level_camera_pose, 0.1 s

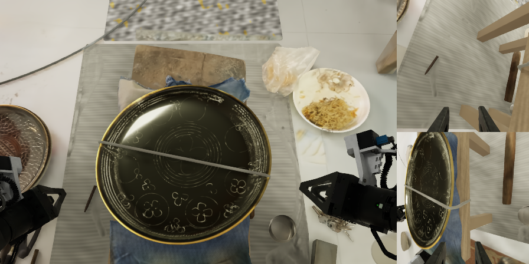R 196 588 194, -61 65 45, 73 69 -1, 31. L -289 688 211, 26 74 61, 82 -51 26, 31. Camera 942, 0 89 46, 100 0 0
R549647299439565545573569499031 L428672303526574561582449526031

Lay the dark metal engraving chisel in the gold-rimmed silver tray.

R550648297441568543575566499032 L426680311526576560592462509032
